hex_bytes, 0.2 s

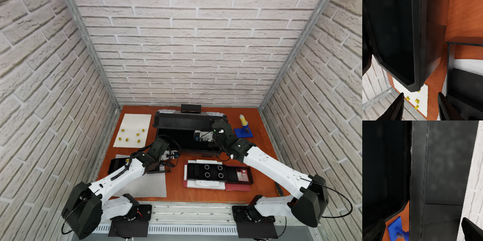R 164 642 468, -15 51 84, -3 -86 52, 93. L -120 768 404, 0 75 66, -1 66 -75, 44. Camera 895, 1 78 63, 100 -1 0

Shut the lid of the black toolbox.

81568E7F686E7F47D500C7167D27BA7FB79F77795A
